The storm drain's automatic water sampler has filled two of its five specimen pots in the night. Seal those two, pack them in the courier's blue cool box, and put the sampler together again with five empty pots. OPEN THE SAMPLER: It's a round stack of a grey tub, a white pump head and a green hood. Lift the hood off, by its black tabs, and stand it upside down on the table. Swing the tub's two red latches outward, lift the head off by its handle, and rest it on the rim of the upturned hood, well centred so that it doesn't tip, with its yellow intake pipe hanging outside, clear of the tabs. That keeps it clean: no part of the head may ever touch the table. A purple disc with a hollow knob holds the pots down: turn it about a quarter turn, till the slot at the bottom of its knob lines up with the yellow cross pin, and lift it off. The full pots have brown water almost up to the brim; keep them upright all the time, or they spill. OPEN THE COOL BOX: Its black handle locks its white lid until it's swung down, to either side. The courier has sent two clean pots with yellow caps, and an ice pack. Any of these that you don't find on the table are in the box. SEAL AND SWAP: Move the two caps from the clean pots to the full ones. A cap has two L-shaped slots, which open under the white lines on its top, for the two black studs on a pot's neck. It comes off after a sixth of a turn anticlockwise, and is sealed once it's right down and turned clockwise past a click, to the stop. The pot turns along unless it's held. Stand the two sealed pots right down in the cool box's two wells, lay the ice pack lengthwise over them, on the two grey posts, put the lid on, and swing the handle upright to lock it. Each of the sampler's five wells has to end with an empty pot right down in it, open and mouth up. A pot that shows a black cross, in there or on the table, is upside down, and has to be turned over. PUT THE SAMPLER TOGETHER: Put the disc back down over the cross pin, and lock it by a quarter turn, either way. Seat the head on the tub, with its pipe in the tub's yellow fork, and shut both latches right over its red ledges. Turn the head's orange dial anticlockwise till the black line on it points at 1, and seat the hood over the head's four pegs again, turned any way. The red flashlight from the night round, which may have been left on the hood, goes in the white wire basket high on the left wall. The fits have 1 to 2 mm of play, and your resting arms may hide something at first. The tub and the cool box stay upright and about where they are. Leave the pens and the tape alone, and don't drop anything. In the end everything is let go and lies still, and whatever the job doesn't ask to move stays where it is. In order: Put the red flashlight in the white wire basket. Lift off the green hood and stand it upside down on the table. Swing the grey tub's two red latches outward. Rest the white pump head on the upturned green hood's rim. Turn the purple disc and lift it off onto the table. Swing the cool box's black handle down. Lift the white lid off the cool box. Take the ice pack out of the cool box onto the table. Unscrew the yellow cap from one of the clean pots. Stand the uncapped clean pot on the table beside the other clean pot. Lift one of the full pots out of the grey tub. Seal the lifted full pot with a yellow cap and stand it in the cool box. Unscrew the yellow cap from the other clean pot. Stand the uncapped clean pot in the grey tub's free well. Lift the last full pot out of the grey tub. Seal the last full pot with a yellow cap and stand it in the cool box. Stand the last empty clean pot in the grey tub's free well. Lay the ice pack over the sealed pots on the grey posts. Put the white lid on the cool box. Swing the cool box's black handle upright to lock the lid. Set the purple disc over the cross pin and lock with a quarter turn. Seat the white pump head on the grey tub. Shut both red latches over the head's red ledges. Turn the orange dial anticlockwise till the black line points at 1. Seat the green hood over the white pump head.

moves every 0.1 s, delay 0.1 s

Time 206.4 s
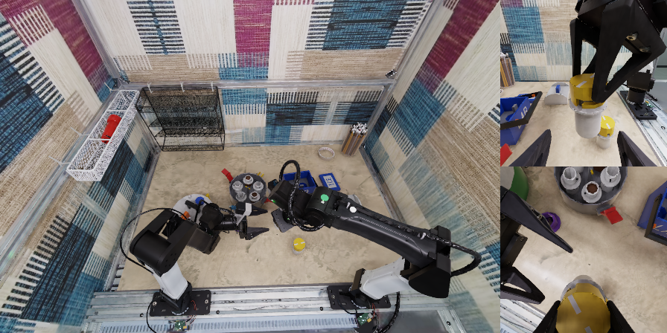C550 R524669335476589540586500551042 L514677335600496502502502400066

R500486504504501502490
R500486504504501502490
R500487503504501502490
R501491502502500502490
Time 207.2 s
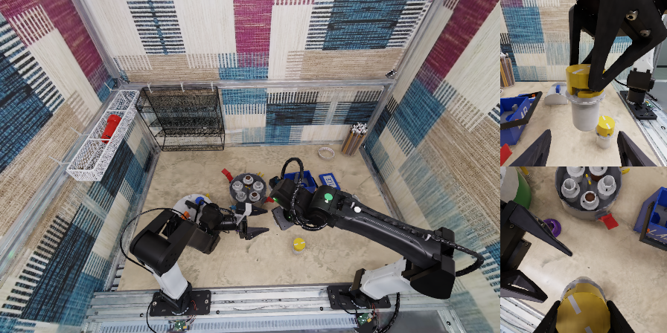C550 R524666336475587543587501550042 L514677335600496502502502400066

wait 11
L510499500
L521498501
L527498501
L526500503
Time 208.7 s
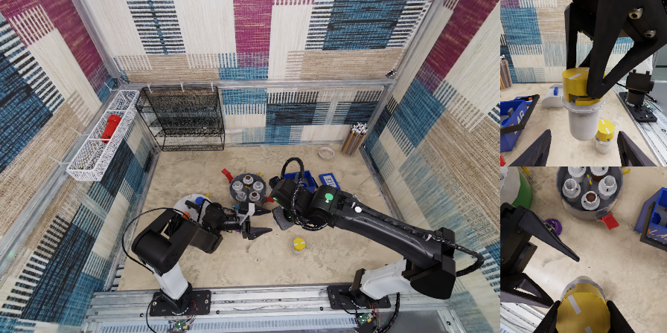C550 R524666336474587542586501550042 L519676335600495500500502400066

L518502504499497500500
L514502505499496500500
L509501504499497500500
L506499504
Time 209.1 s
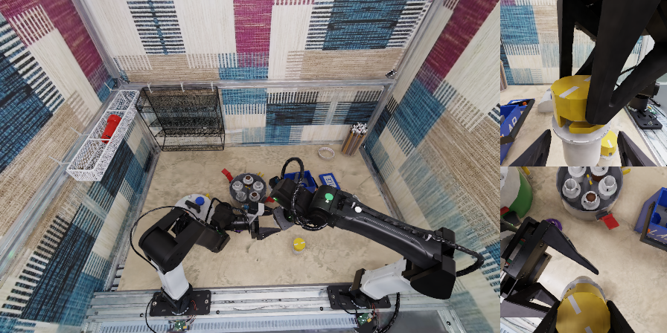C550 R524666336474587542586501550042 L525676334600495500500501400066

L503499503500498500489
L501501502500498500489
L501502501500499501494
hold
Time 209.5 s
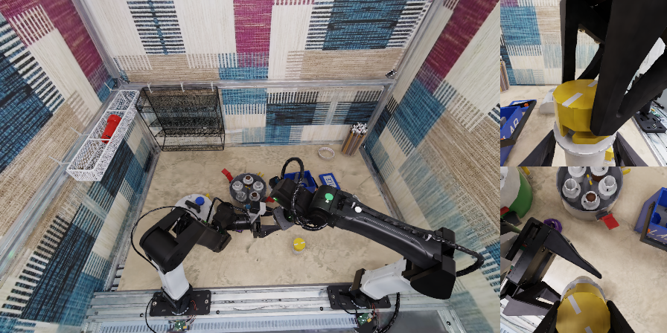C550 R524666336474587542586501550042 L526676335600495502502502400055

hold
hold
L500499500500500500482
L500498500500500499482
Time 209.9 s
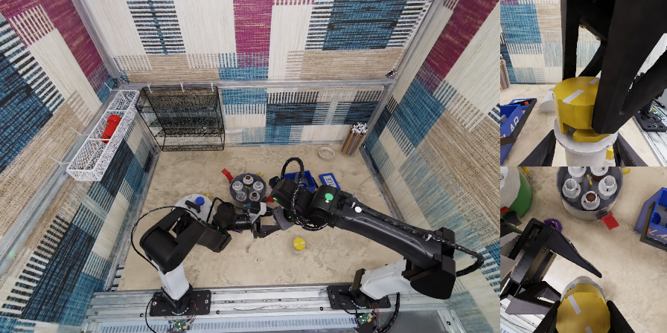C550 R524666336474587542586501550042 L526676335600496502502501400051

L500498500500500499475
L500498500500500499483
L500498500500500499485
L500498500501500499486
